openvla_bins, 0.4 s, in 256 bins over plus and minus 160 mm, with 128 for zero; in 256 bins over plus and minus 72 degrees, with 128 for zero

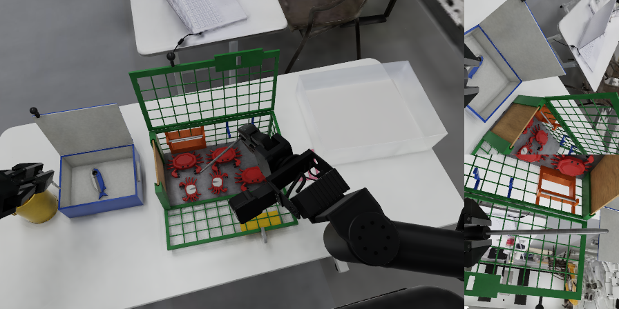R 31 -43 719, -51 -52 68, -26 -66 -70, 15. L -370 38 669, 35 -26 90, 86 47 -20, 23. Camera 863, 0 -47 -88

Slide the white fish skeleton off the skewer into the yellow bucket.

128 128 128 128 128 128 0 50 123 135 129 123 121 0
